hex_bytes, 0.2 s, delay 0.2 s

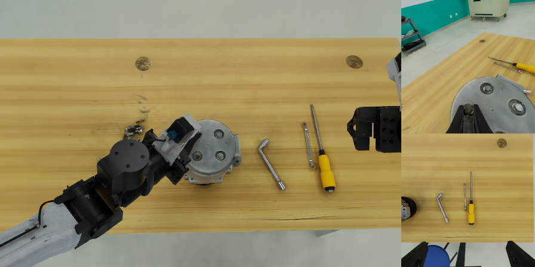R 306 486 232, -1 88 47, 100 0 2, 95. L -14 576 255, 65 31 69, 68 17 -71, 14. Camera 795, 0 91 41, 100 0 0

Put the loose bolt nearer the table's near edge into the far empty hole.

8497CA8988048667BB725800800800800808809BF9
